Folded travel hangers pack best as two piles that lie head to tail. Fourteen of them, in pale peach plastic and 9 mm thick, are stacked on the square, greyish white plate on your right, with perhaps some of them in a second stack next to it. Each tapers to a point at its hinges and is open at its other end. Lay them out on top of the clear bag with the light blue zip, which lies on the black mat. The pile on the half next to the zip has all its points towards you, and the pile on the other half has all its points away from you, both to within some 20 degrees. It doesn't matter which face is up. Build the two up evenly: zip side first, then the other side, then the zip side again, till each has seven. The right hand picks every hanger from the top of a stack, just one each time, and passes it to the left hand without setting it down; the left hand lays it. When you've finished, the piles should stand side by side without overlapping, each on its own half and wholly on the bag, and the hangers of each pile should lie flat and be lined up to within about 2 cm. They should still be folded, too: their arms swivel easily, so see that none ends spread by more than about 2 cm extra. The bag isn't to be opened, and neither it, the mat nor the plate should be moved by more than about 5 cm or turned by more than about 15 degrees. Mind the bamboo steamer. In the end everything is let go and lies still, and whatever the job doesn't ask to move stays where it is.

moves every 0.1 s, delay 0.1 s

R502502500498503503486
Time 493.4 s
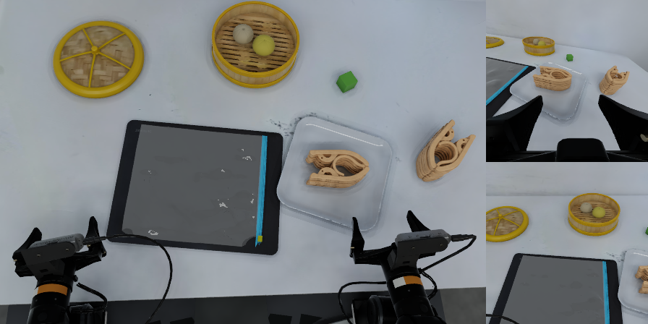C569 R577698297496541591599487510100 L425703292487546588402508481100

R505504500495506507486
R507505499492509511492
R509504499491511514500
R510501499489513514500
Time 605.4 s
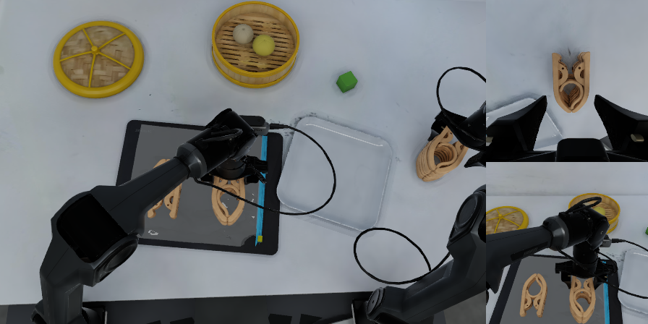C569 R620705335499600499577500436085 L503712319499600498400499501063

hold
hold
hold
hold
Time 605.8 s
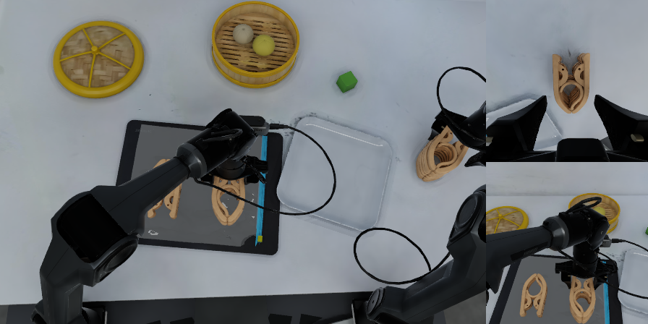C569 R621705335499600499577500436085 L503712319499600498400499501063

hold
R501506499 L500504500
R502512500499499500500 L500508500
R502514500 L500509500
R501513500 L500509500
R501510500 L501506501
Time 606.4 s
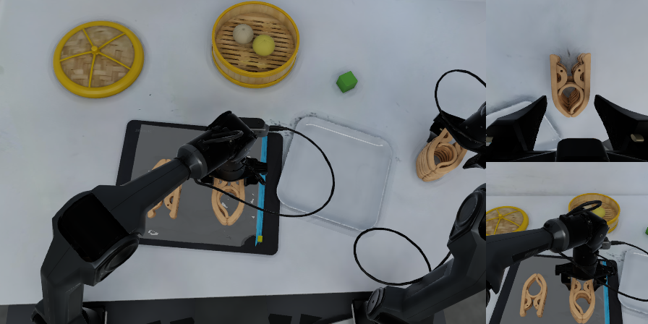C569 R621708335499600499577500436085 L502714319499600498400499502063

R501507500 L500504501
R501505500 L500503501
R500503500
R500502500499498500476 L500501500500500500538
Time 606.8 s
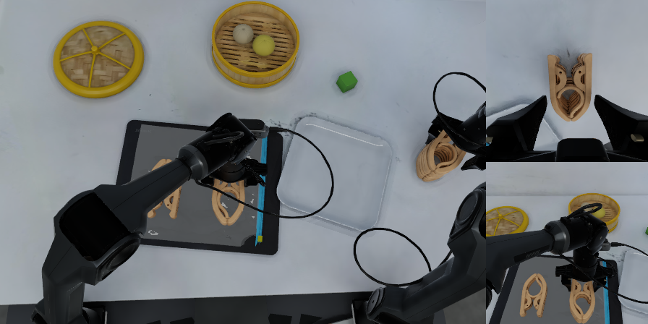C569 R621710335499600499577500436085 L503715319499600498400499502063

R500502500499498500476 L500500500500500500538
R500502500499498500488 L500500500500499500525
R499501500500498500493 L500500500500499500505
R499501500500499500493
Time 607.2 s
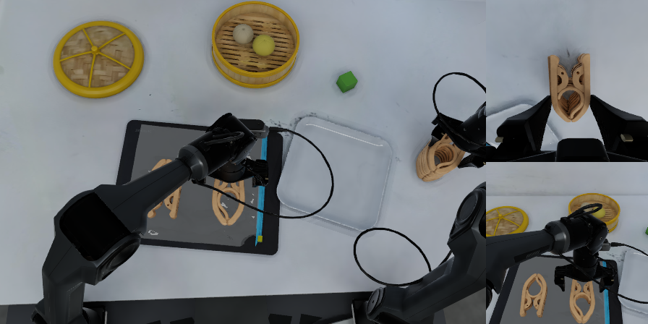C569 R621710335499600499577500436069 L503716319499600498400499501099

R500501500500499500493
R500501500
R497494499501502501490 L500493500501502498500
R494487499503504503490 L499485500501504496500
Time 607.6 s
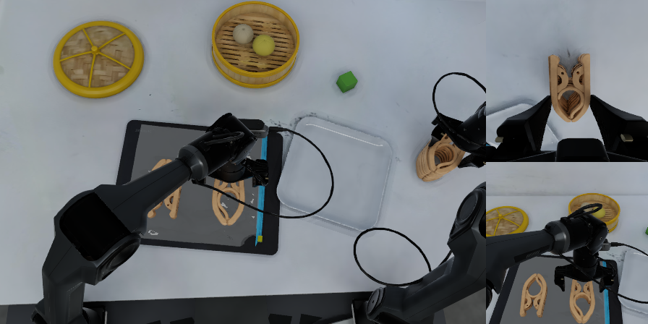C569 R621710335499600499578500437068 L503716319499600498400499501099

R481478497504508506504 L500474500502507492500
R468469496506511508500 L501464500503508488500
R457471494506513511490 L501461499503509486500
R451478494505513513490 L501462499504509486500
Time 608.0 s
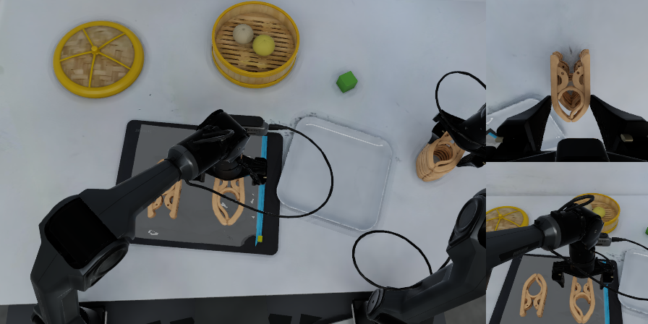C569 R617705335496600503574505433068 L502709319506600500400506508099

R452485495504512513504 L501466499504508488500
R451488495502511514500 L500467498504508488500
R450490494501511514500 L500468498504509487500
R448490494500511515490 L499467497504509487500
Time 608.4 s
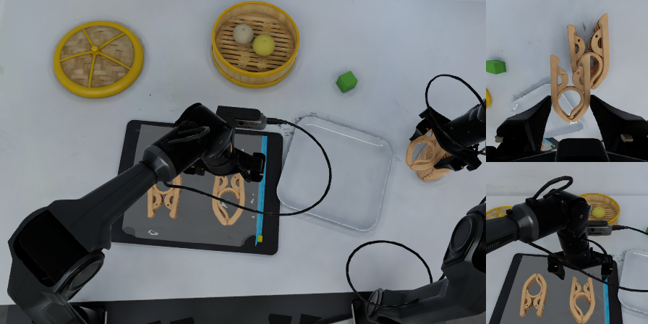C569 R604701333485599508564516425068 L502699318519598503403518517099

R461491495500508511490 L500475498503507490500
R461491494499508512504 L500475497504507490500
R457492493499508513500 L499473496504507488500
R451492491498509515500 L497469496505508486500
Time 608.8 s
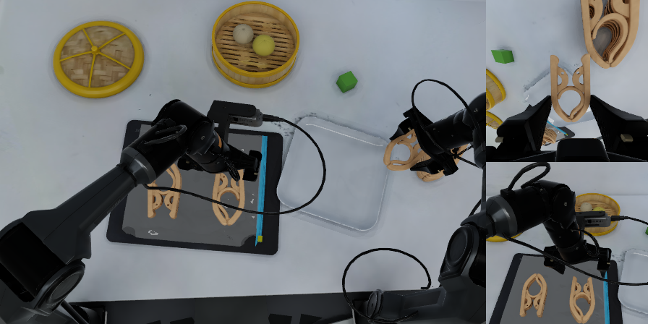C569 R591700331475596509555522420068 L502691317529596505407527525099

R460492493498507513490 L499474497504507489500
R461492493497507513490 L498475496505507489500
R458492492496507514504 L497475495506508488500
R451491489495508515500 L496471493507509486500
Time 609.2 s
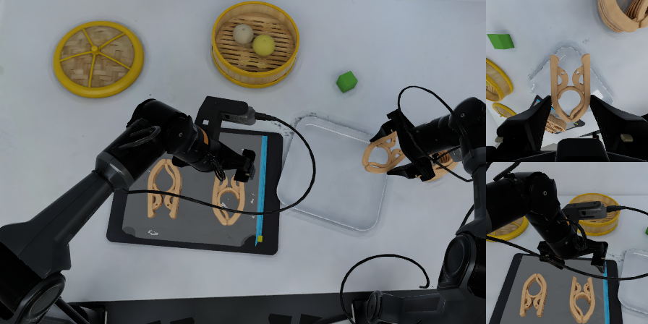C569 R580700329464593508547525415068 L501684316540591506413536534099

R461491491496506512500 L498476496506507489500
R462490491496506513490 L498477495506506489500
R459489490495507514490 L497478493507507488500
R453488487493508516504 L496475491508508486500
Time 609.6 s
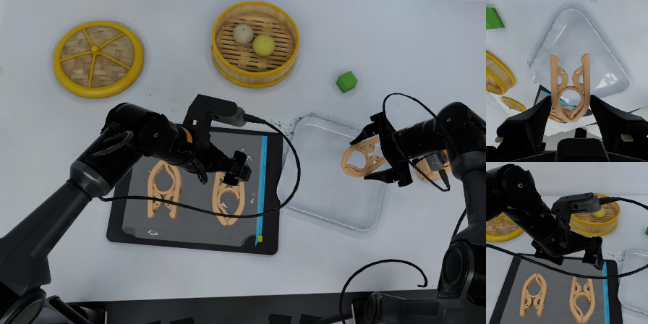C569 R568699326454588506538526411068 L499678314550586508420543542099

R463488490495506512500 L498479494506506489500
R464486490495505512500 L498480493507506489500
R461484488494506513490 L498480492508507488500
R455483485492506516490 L497478490509508486500
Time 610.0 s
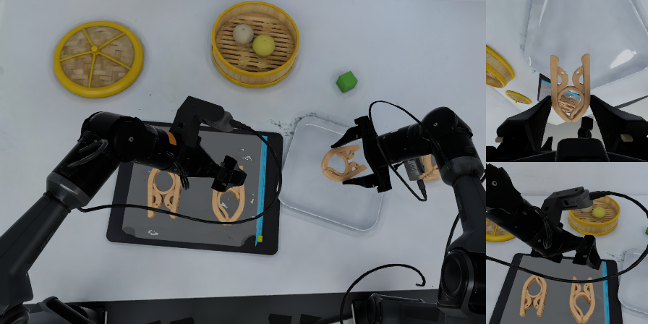C569 R557697323444583503530524408068 L498673311560580509428548550099

R466485488494505512504 L499481493507506489500
R466483488494505512500 L499482492508505489500
R463479485493505513500 L498482490509506488500
R457476483491506516490 L498480487511507486500
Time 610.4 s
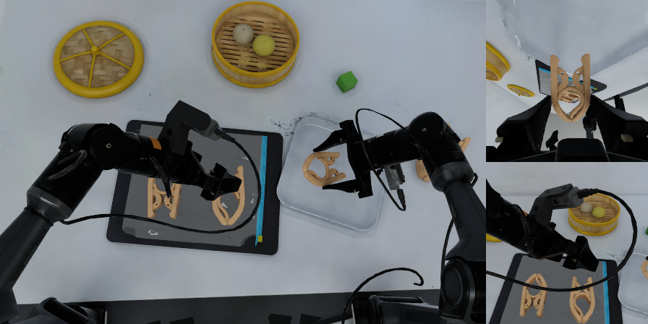C569 R546694319435576501523521405068 L497669308569572510438552559099

R468481487493505512490 L500483491508505489500
R469478486493504513504 L500483491509505489500
R467475484492504514500 L500482489509505489500
R461471481491505516500 L500480486511506487500
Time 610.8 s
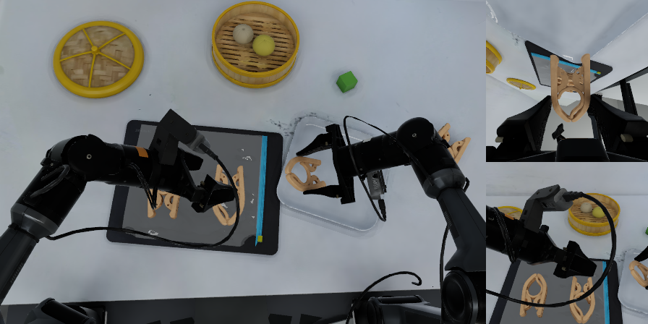C569 R536690315427568498517516403068 L497666304577563511447553567099

R470476485493504512490 L500483490509504490500
R472474484493504512490 L501483489509504490500
R471470483492504514504 L500482487510505489500
R466466481491504516500 L500480484511506487500
